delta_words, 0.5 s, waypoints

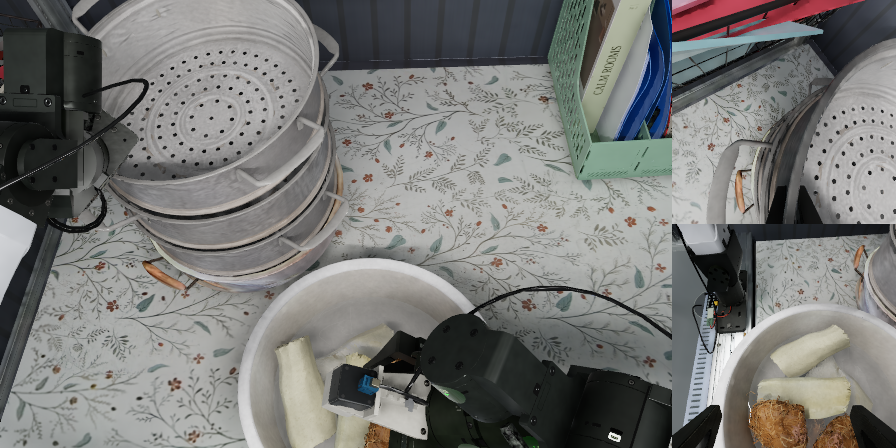R -28 596 112, -75 65 11, 15 0 99, 92. L -319 494 376, -34 74 58, 64 -28 72, 9. Camera 793, -9 87 49, 99 10 0

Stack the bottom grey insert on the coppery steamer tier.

R right 0 open 1 L left 6 near 7 tipaway 0 close 9
